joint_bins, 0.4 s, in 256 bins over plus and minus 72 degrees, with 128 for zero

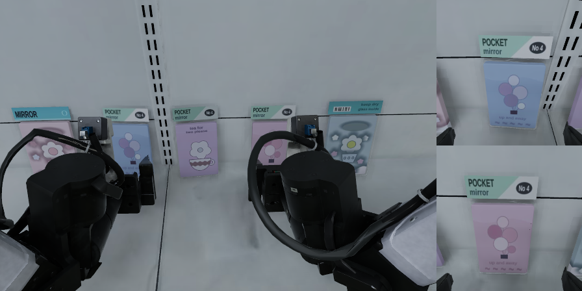R joints 47 107 35 50 44 15, 368 -89 91, 96 1 -27, 1 -100 1, 91. L joints -30 99 21 61 -29 -8, 370 188 96, 97 0 -26, 0 -100 -1, 91. Camera 0 36 470, 74 -3 -67, -4 -100 0

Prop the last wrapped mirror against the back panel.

128 128 128 128 128 128 255 128 128 128 128 128 128 255
